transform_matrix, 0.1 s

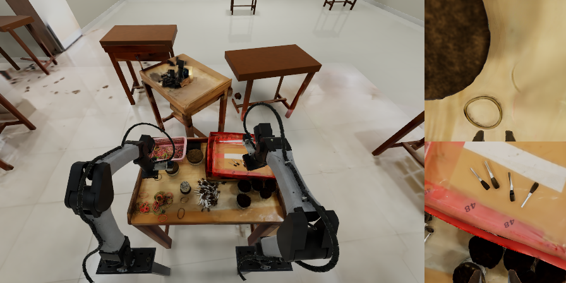R 320 -237 186, 34 12 -93, 31 -95 -1, 22. L 352 213 44, 4 -12 -99, -99 -13 -2, 18. Camera -81 -69 816, 65 -1 -76, -1 -100 0
right matrix: 0.890 0.308 0.336 0.320 0.285 -0.951 0.116 -0.237 0.356 -0.008 -0.935 0.186; gripper: 0.022
left matrix: 0.128 -0.991 0.036 0.352 -0.984 -0.131 -0.117 0.213 0.121 -0.021 -0.992 0.044; gripper: 0.018

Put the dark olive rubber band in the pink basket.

right matrix: 0.890 0.307 0.336 0.320 0.285 -0.952 0.116 -0.237 0.355 -0.008 -0.935 0.186
left matrix: 0.114 -0.993 -0.003 0.347 -0.984 -0.113 -0.136 0.213 0.135 0.018 -0.991 0.035; gripper: 0.019
